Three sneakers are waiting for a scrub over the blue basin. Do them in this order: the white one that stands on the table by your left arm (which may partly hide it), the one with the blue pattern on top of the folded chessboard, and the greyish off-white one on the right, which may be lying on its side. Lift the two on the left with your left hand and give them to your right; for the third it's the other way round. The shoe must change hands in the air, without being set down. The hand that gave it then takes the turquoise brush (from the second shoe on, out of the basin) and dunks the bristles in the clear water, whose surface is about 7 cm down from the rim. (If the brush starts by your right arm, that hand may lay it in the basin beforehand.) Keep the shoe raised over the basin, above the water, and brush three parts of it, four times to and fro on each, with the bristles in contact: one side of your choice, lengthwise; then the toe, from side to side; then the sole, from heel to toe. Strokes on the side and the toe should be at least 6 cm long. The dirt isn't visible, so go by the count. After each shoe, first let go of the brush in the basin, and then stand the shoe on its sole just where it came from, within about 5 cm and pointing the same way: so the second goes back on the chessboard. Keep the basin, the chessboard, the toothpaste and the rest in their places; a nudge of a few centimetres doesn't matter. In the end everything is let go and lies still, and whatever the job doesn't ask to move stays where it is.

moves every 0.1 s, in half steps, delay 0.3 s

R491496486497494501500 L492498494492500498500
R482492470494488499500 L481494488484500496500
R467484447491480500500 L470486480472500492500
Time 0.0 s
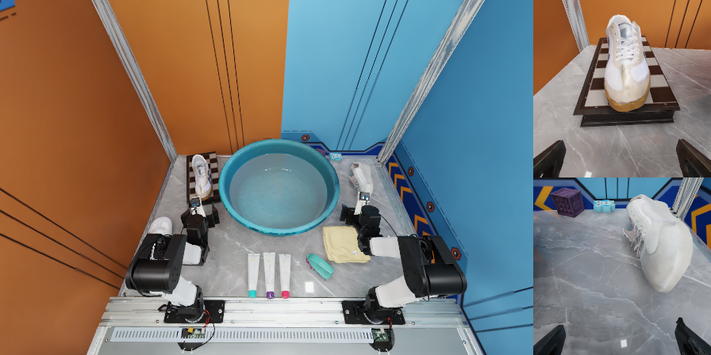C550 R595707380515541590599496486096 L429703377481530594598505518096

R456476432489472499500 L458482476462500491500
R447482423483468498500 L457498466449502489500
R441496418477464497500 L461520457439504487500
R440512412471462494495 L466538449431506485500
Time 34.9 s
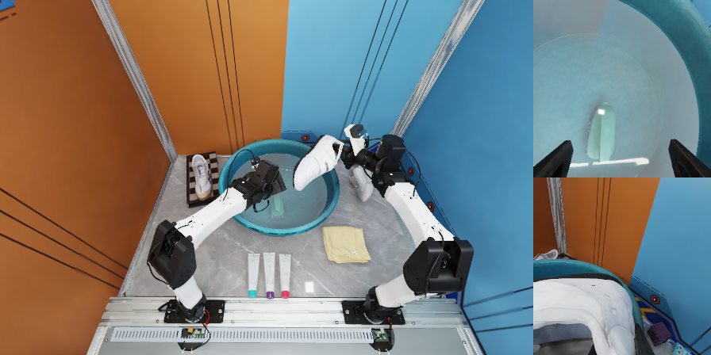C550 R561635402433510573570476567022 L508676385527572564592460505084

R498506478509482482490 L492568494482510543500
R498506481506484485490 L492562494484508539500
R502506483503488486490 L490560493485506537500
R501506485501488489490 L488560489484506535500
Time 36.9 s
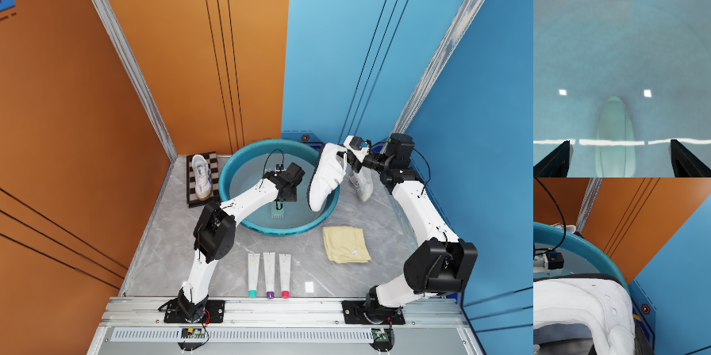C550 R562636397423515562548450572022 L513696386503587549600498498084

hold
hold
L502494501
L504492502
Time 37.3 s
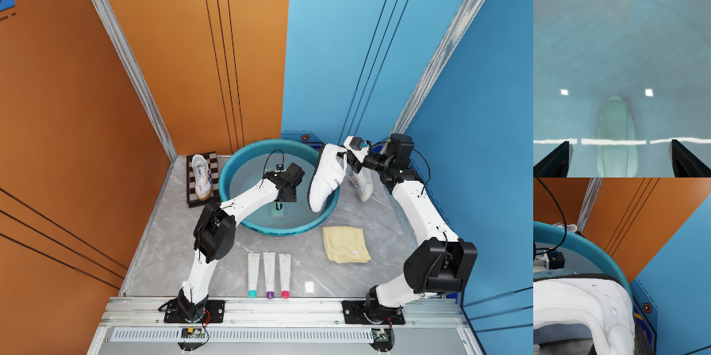C550 R562636397423516562548450572022 L512696386503587549600499497084

L504490502
L503490504
L498506499501496498500
L494520495501494498500
L492540494501494498500
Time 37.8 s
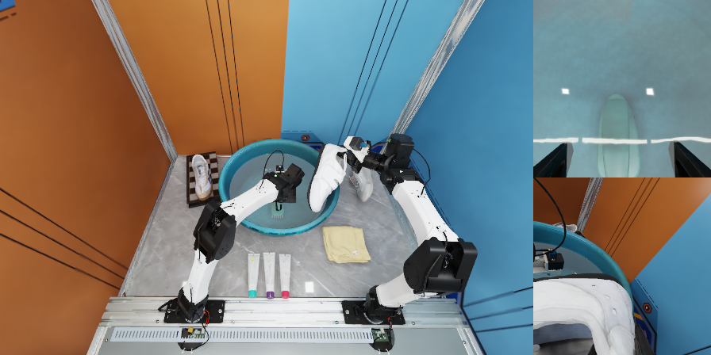C550 R562636397423516562548450572022 L512697386503587549600499497084

L493548496502494496500
L498542504505494496500
L504536509507494495500
L508534511508494493500
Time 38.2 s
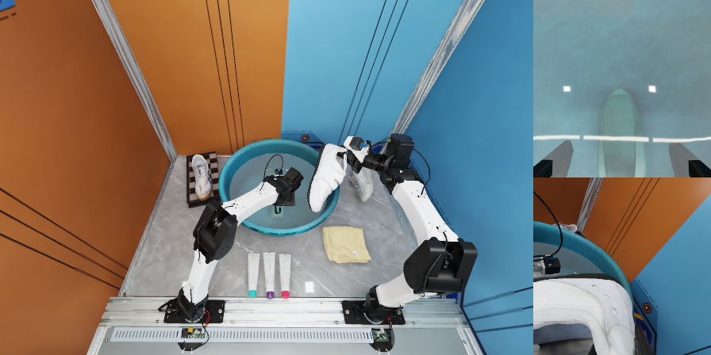C550 R562636397423516562548450572022 L510704384500588547600501498084

L506540510505494494500
L505530507505496496500
L505518507504496497500
L505512507
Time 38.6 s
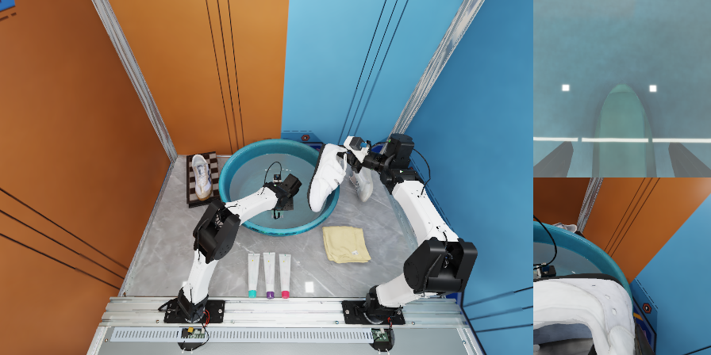C550 R562636397423515562548450572022 L510710384501588548600499499084

L502512505
L501510503
L499508502
L500508500497496501460
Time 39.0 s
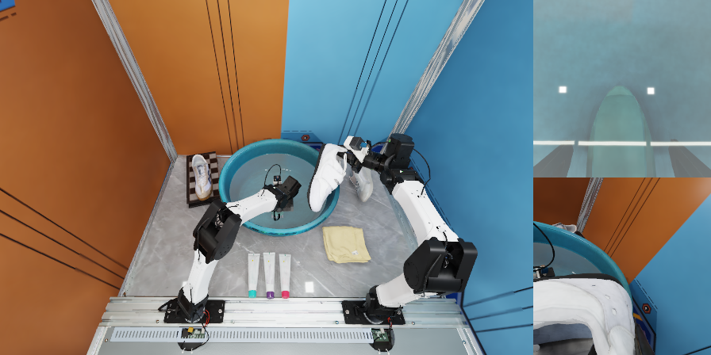C550 R562636397423515562548450572022 L511711385503587550600498499084

L500508500497498501460
L500508500499498502460
L500508500499498502460
L500508500499498502460
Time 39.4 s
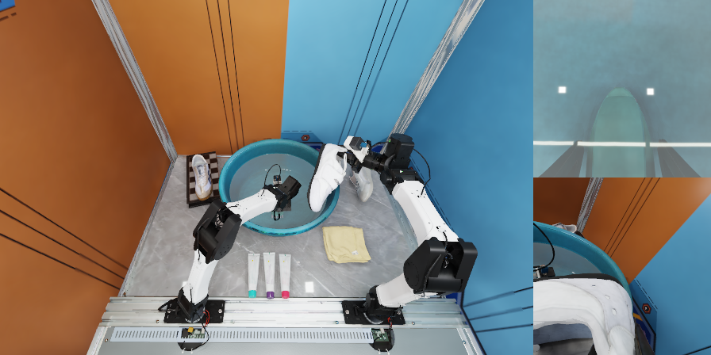C550 R562636397423515562548450572022 L511711385502587550600497500047

L500508500497498501460
L500508500499498502460
L500478500499506502490
L497448501499512502490
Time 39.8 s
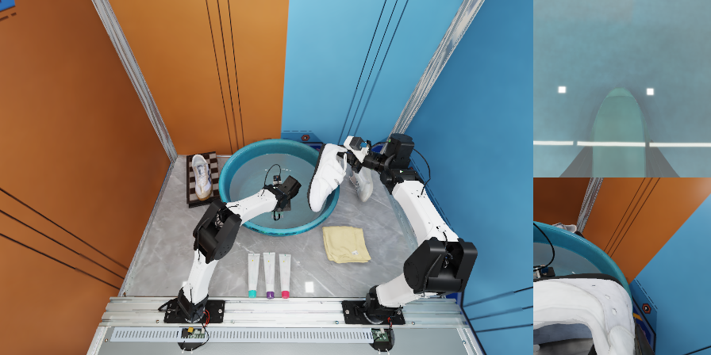C550 R562636397423515562548450572022 L511711385502587550600497500044

L495420502499518502490
L499418502501520498490
L498402499502528496490
L492386498502534496490
